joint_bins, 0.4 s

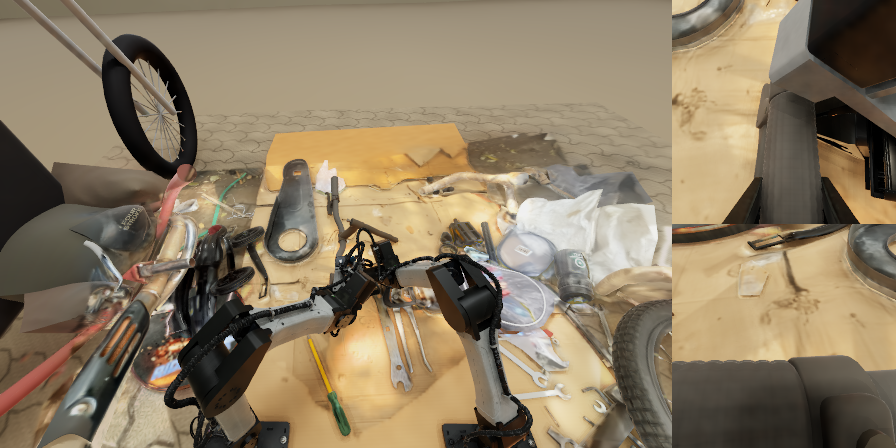R joints 25 132 79 4 -52 -39, 406 58 23, 4 89 -46, 100 -6 -4, 0. L joints -46 99 57 -14 -34 -39, 348 56 84, 73 5 -68, 7 -100 -1, 33. Camera -74 45 800, 70 3 -72, 1 -100 -3

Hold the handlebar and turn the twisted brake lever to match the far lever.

113 115 116 112 118 109 0 125 124 128 122 126 125 167
